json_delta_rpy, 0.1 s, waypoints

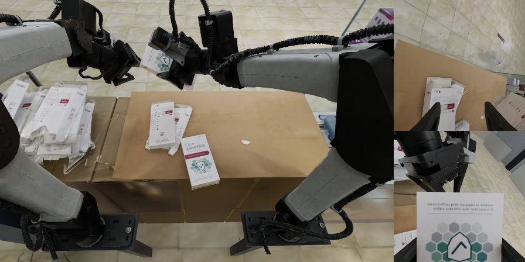R 388 64 220, 52 78 -36, 81 -32 49, 81. L 411 157 174, 53 -47 -70, 20 -73 65, 55. Camera -85 -5 555, 58 -3 -82, -2 -100 2

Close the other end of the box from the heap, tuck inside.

{"right": {"position": {"x": -11.5, "y": -4.1, "z": 7.6}, "rotation": {"roll": 2.8, "pitch": 7.0, "yaw": -7.9}, "grip": 0.83}, "left": {"position": {"x": -32.4, "y": -21.3, "z": 5.7}, "rotation": {"roll": 6.3, "pitch": 2.4, "yaw": -6.4}, "grip": 0.70}}
